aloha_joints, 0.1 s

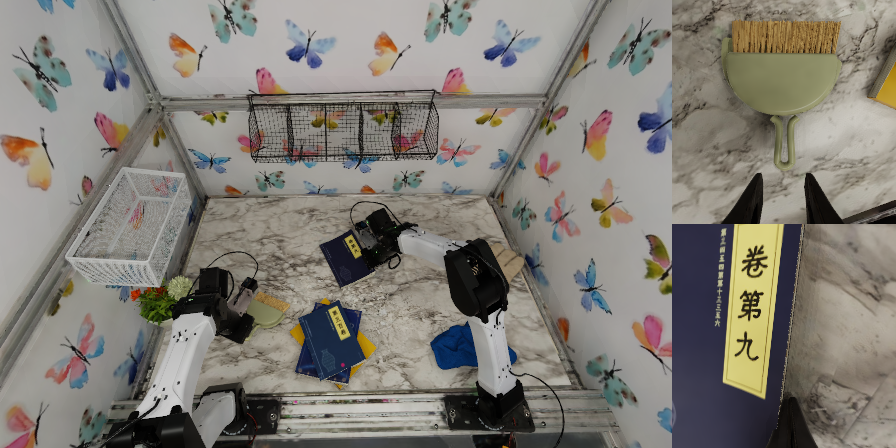R joints 31 128 93 -33 -4 0, 439 -54 15, 29 25 -92, 49 -87 -8, 0. L joints 6 60 40 -56 8 29, 193 304 86, 25 -11 -96, -40 -92 0, 31. Camera -122 64 878, 64 -1 -77, -2 -100 0
[0.106, 1.047, 0.693, -0.983, 0.145, 0.509, 0.33, 0.538, 2.234, 1.628, -0.583, -0.074, 0.002, 0.00]

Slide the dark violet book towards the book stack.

[0.106, 1.047, 0.693, -0.983, 0.145, 0.509, 0.34, 0.589, 2.210, 1.602, -0.610, -0.061, 0.209, 0.00]
